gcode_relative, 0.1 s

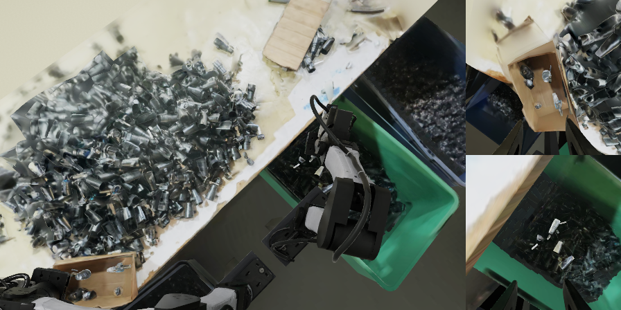R 134 -338 -17, 17 -27 -95, -80 -60 2, 43. L 304 385 200, 16 13 -98, 58 -82 -2, 42. Camera 135 20 993, 15 -14 -98, -69 -72 0

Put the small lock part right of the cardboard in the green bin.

T1 G91 G1 X-0.4 Y1.4 Z8.7 A0.2 B0.1 C0.0 S44.3
T2 G91 G1 X0.0 Y0.0 Z0.0 A0.0 B0.0 C0.0 S42.0
